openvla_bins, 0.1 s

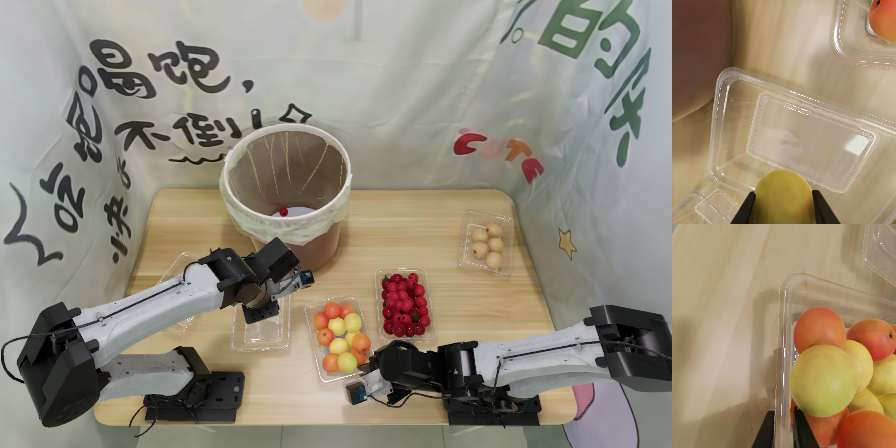R 60 310 826, -63 24 74, -25 -96 10, 13. L -156 163 848, 0 30 96, 31 91 -28, 33. Camera 898, 1 -54 -84

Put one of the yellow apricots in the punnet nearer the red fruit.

128 128 128 128 128 128 26 126 127 130 129 128 128 77
